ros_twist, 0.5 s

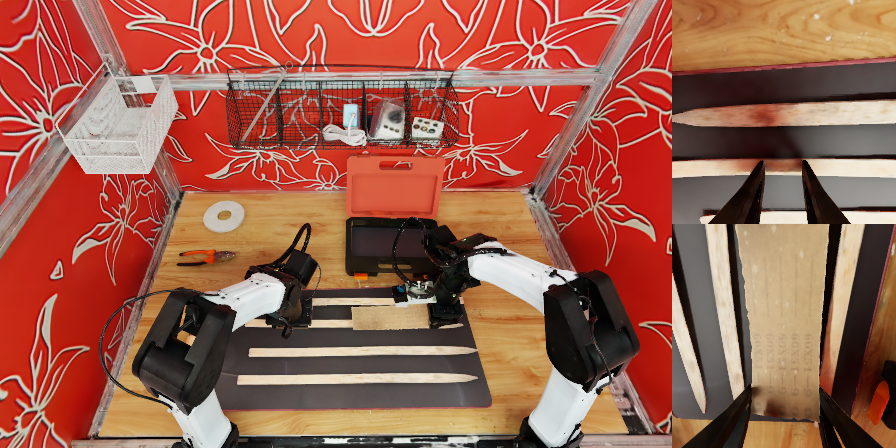R 292 -150 56, -3 16 -99, 100 0 -3, 58. L 294 179 20, 20 0 -98, -2 -100 -1, 37. Camera -124 69 875, 65 0 -76, -1 -100 -1

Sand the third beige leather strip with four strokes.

right_twist: {linear: {x: 0.006, y: 0.118, z: -0.013}, angular: {x: 0.02, y: -0.01, z: 0.00}}
right_gripper: {position: 0.042}
left_twist: {linear: {x: 0.000, y: 0.000, z: 0.000}, angular: {x: 0.00, y: 0.00, z: 0.00}}
left_gripper: {position: 0.037}
